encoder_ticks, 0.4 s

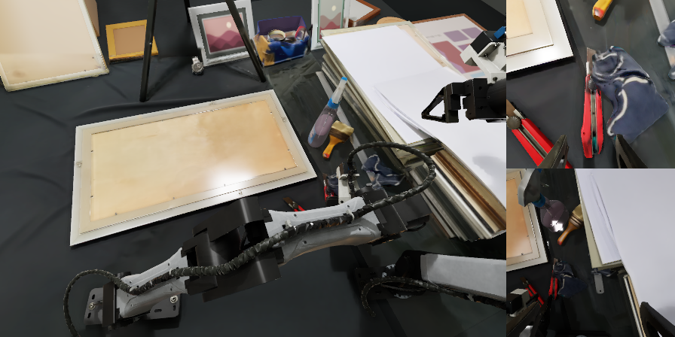R joints -12 78 98 -84 -7 -11, 279 -350 312, 44 2 -90, 1 -100 -2, 93. L joints -79 139 120 -56 -31 -72, 189 -190 74, 55 -12 -83, -7 -99 10, 46. Camera -2 71 635, 48 -8 -88, -7 -100 5
1909,2938,3163,1090,1970,1925,93,1152,3627,3415,1410,1698,1227,46

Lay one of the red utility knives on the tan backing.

1909,2938,3163,1090,1970,1925,93,1147,3658,3452,1374,1676,1214,45
